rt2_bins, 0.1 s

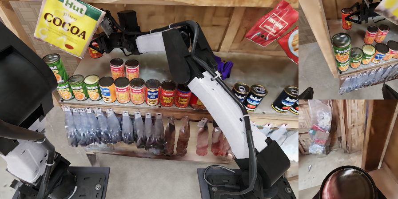R 528 253 126, 29 94 -19, 95 -30 -5, 54. L 203 355 222, 84 -26 -48, -29 -96 1, 86. Camera -129 12 494, 67 1 -74, 2 -100 0

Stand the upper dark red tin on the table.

0 131 122 127 129 128 131 136 128 128 128 128 128 128 16
